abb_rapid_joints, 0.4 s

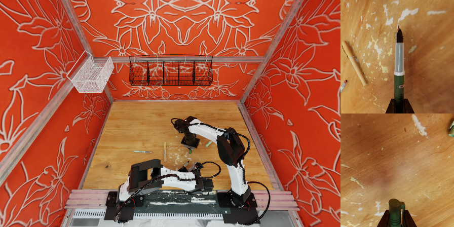R joints 41 122 96 -76 5 68, 276 -79 47, -11 -19 -98, -42 -88 22, 16. L joints -85 116 74 -60 -40 -38, 138 -4 36, 64 21 -74, -55 -56 -62, 9. Camera -127 53 880, 64 1 -76, 1 -100 -1
T_ROB_R: MoveAbsJ [41.2,121.9,96.1,-76.3,4.8,67.7], vmax, fine, tool0;
T_ROB_R: g_MoveTo 15.9;
T_ROB_L: MoveAbsJ [-85.2,116.1,74.1,-59.6,-40.4,-38.1], vmax, fine, tool0;
T_ROB_L: g_MoveTo 9.5;

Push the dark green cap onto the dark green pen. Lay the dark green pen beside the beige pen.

T_ROB_R: MoveAbsJ [44.4,121.5,96.5,-79.5,1.6,84.5], vmax, fine, tool0;
T_ROB_R: g_MoveTo 0.0;
T_ROB_L: MoveAbsJ [-86.0,117.9,77.5,-69.0,-44.6,-45.3], vmax, fine, tool0;
T_ROB_L: g_MoveTo 0.3;
